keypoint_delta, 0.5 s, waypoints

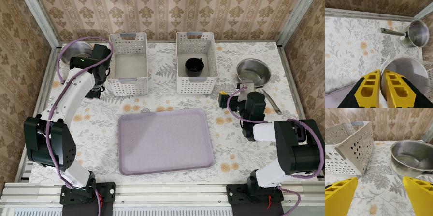R 298 869 547, -13 40 91, 99 6 11, 94. L -280 776 507, -41 86 30, 10 -28 95, 8. Camera 956, 0 88 48, 100 0 0

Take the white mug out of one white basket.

R500500500 L487568487472501454476491468
